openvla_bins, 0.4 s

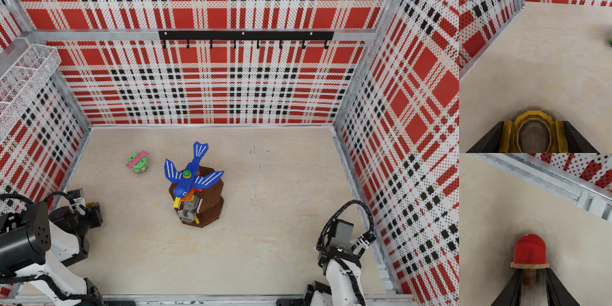R 369 329 840, 53 30 79, 45 69 -57, 26. L -502 194 945, -22 -37 91, 97 -18 16, 55. Camera 876, 1 -64 -77

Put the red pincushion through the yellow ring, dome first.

128 128 128 128 128 128 71 128 128 128 128 128 128 39
